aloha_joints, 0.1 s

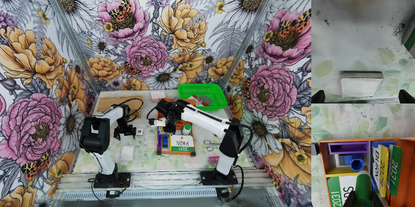R joints 50 104 96 -71 0 -36, 242 -12 170, 12 14 -98, 99 -9 10, 21. L joints -9 101 66 -69 7 -12, 239 245 61, -26 -8 -96, 7 -100 6, 94. Camera -155 65 881, 65 -2 -76, -2 -100 0
[-0.165, 1.765, 1.146, -1.202, 0.123, -0.205, 0.99, 0.867, 1.817, 1.667, -1.243, 0.005, -0.625, 0.22]

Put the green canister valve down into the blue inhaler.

[-0.171, 1.785, 1.143, -1.243, 0.115, -0.195, 1.00, 0.872, 1.828, 1.614, -1.235, 0.004, -0.628, 0.00]
